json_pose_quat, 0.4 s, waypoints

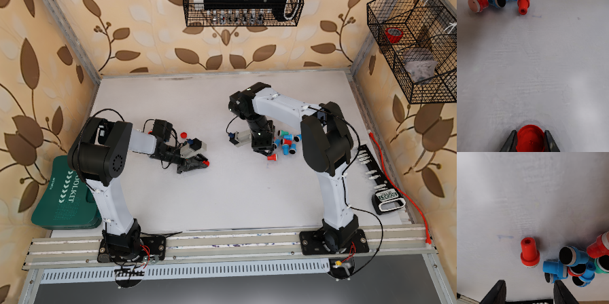R 305 -134 68, -6 -33 -94, 99 -15 0, 44. L 287 91 13, -3 -87 -49, -100 2 2, 25. Camera -174 10 831, 52 -1 -85, -3 -100 -1
{"right": {"position": [0.305, -0.134, 0.068], "rotation": [0.108, 0.749, 0.641, -0.129], "gripper": 0.044}, "left": {"position": [0.287, 0.091, 0.013], "rotation": [0.368, 0.606, -0.614, 0.347], "gripper": 0.025}}

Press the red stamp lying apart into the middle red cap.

{"right": {"position": [0.306, -0.140, 0.057], "rotation": [0.129, 0.710, 0.677, -0.142]}, "left": {"position": [0.289, 0.090, 0.016], "rotation": [0.367, 0.603, -0.616, 0.351], "gripper": 0.019}}
